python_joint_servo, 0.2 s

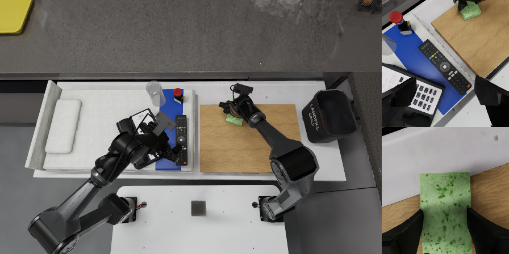R joints 24 104 -73 -18 50 54, 384 -177 76, 29 -10 -95, -33 -95 0, 61. L joints -41 69 -65 -3 60 2, 223 89 234, 39 -34 -86, -67 -74 0, 85. Camera 13 -9 933, 34 3 -94, -1 -100 -4
right.servo_j([0.417, 1.816, -1.274, -0.310, 0.865, 0.940])
right.gripper.move(0.061)
left.servo_j([-0.707, 1.202, -1.135, -0.045, 1.045, 0.027])
left.gripper.move(0.085)

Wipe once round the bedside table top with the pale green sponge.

right.servo_j([0.238, 1.825, -1.171, -0.339, 0.915, 1.037])
right.gripper.move(0.020)
left.gripper.move(0.086)
